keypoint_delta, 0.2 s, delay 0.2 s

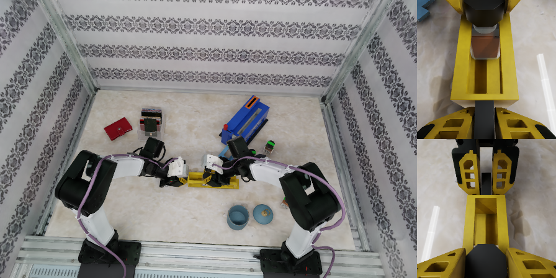R 0 886 394, -78 63 4, 3 -2 100, 30. L -86 924 399, 76 65 -2, -5 2 -100, 12. Camera 954, 1 85 53, 100 -1 0

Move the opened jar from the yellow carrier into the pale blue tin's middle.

R548500495511511529510512470 L499501499499502509498503485
